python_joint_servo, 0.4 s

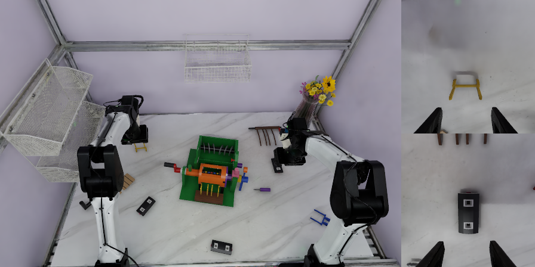R joints 1 104 73 -43 -2 0, 394 -292 73, 28 4 -96, 3 -100 -3, 51. L joints 1 129 114 -59 -2 -5, 503 311 87, 26 2 -96, 9 -100 0, 59. Camera -116 60 878, 64 -2 -77, -2 -100 0
right.servo_j([0.011, 1.808, 1.283, -0.753, -0.040, -0.007])
right.gripper.move(0.051)
left.servo_j([0.012, 2.249, 1.989, -1.037, -0.030, -0.082])
left.gripper.move(0.059)

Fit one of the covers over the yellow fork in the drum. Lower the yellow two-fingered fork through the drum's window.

right.servo_j([0.023, 1.846, 1.295, -0.727, 0.001, 0.006])
right.gripper.move(0.052)
left.servo_j([0.013, 2.243, 1.985, -1.043, -0.031, -0.083])
